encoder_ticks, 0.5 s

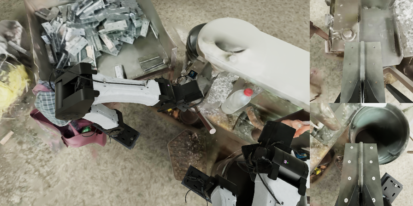R joints 2 50 49 -78 20 51, 145 -283 151, 19 -34 -92, -79 -61 6, 7. L joints -46 78 45 -30 -20 -36, 260 47 89, 54 -6 -84, -9 -100 2, 7. Camera -46 -4 756, 30 19 -93, 53 -85 0
2065,2617,2604,1165,2276,2634,7,1525,2941,2564,1708,1821,1635,7

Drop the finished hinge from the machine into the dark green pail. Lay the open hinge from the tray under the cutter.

1730,2612,2496,1360,2183,2389,0,1532,3024,2580,1877,1780,1635,0
